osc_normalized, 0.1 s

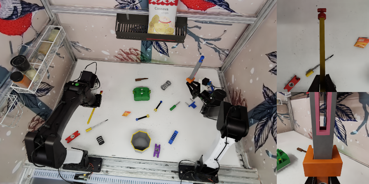R 478 -263 162, 72 70 1, 70 -72 0, 16. L 282 267 173, 22 -3 -97, -3 -100 2, 7. Camera -92 14 935, 53 3 -85, 8 -100 1

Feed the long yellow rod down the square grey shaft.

[0.000, 0.000, 0.000, 0.000, 0.000, 0.000, 1.00, -0.001, 0.006, 0.001, 0.000, 0.000, 0.000, 1.00]
